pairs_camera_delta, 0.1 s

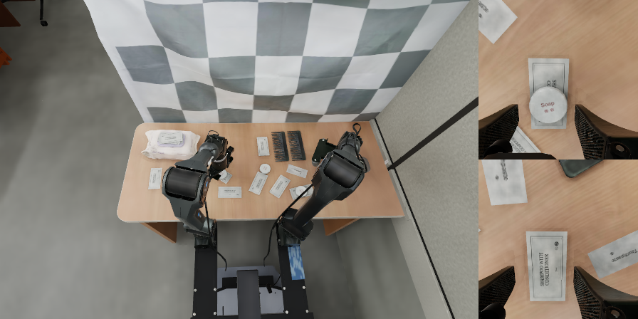R 364 44 997, 0 46 89, 44 -80 41, 61. L -74 49 990, 1 45 89, 55 -75 37, 60. Camera 940, 0 -46 -89

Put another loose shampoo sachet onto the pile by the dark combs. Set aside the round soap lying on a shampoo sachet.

R: position x=+2 y=+6 z=+10 rotation rx=-0.4 ry=-0.2 rz=+0.0 grip=+1 | L: position x=+0 y=+4 z=+8 rotation rx=-0.7 ry=-0.1 rz=+0.2 grip=+1
